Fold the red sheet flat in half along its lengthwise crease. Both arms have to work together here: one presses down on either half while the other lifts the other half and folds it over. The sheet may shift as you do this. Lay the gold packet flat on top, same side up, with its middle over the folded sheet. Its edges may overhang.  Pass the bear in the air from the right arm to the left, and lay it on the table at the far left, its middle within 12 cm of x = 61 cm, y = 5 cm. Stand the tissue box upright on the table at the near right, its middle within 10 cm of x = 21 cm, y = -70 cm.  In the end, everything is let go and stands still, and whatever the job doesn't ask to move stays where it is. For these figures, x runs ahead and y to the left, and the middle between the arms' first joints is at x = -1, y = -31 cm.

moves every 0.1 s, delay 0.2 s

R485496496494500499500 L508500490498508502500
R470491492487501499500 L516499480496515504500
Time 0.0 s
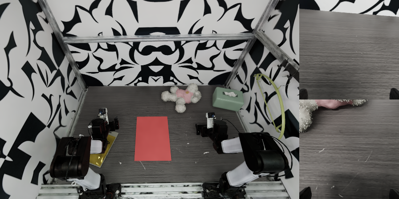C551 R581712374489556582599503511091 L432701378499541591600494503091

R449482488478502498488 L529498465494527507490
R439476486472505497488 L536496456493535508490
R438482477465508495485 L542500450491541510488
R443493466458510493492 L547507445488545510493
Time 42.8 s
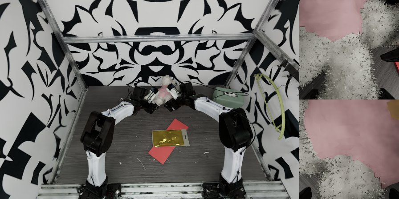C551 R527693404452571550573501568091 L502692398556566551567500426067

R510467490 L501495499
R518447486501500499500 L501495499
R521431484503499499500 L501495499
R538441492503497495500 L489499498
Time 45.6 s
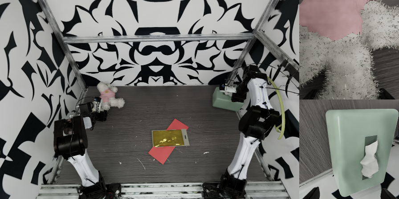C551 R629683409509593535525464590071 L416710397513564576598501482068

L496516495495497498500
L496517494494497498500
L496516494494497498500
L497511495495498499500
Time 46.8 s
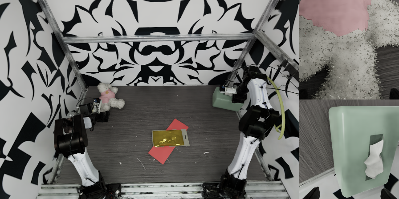C551 R629684408509594533525466591071 L415713396512566574599499485091

L500498501
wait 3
R503511504 L499490489
R505523508 L497481478
R506533512 L496471466
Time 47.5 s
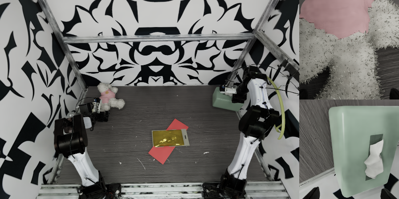C551 R629684408509594533525465591071 L414713396511566575599500485091

R506541513 L497462459
R505539514 L501461458502503500500
R504533512 L503467457500504500500
R503526509 L506479461498505499500
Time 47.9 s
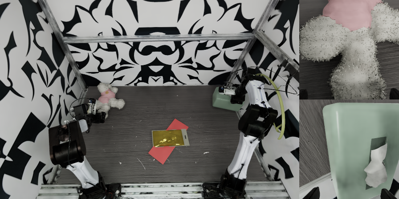C551 R631691411510594534525465590071 L410704388508565576599500489091

R502523506 L508487466497505498500
R501522503 L510497476497505498500
R500524502 L511504483497505498500
R500520502 L510505489498504498500
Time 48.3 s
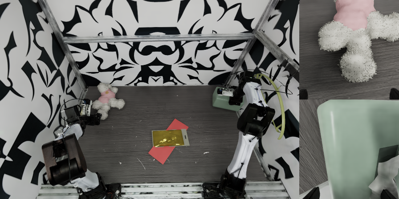C551 R632697413510594534525465590071 L409694379507563577599502489091

R500515501 L509504491499504499500
R500511501500500501494 L508502493499504499500
R500510501500500501494 L508502493500503499500
R500510500499500501489 L506500495
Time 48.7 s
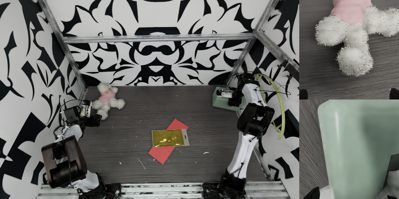C551 R632700414510593534525465590070 L409695377509565575599500488091

R499510499499500501492 L504498497
R499510498498500501460 L501497500
R499509498498500501460 L500498500
R498508496497500501460
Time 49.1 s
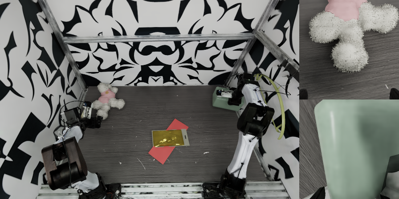C551 R632701415510593536525463590055 L411695376511565575599499486091

R498508495497500501460
R498508495497500501460
R498500495497500501490
R498493495497500501490
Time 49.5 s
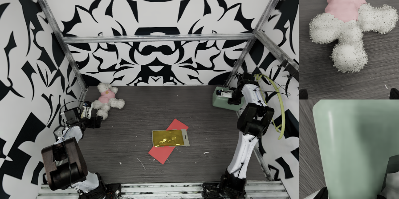C551 R632701415510593536525462589052 L411695376512565575599499485091

R497484495
R496477494
R493468490
R490460489
R490457490
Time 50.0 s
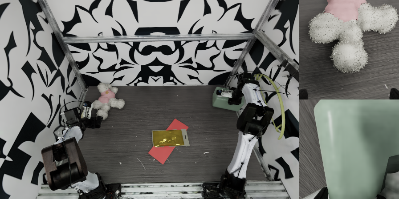C551 R632700414509594533525466591051 L411695376512565575599499485091

R489451491504500499490
R492451493505501499490
R494453498507501498490
R496454503509501497490
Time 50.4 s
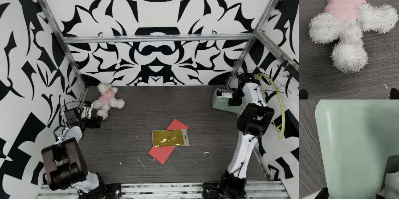C551 R630700410507596528526472592050 L411695376512565575599499485091

R497455505510500497490
R497455506510500497490
R497455507510500497490
R498457508510500497490
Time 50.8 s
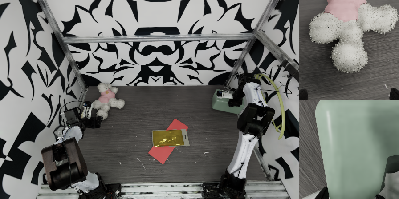C551 R630699408507597525526474593050 L411695376512565575599499485091

R499462510510500497490
R500472509508500497490
R500487506505500498490
R501500504
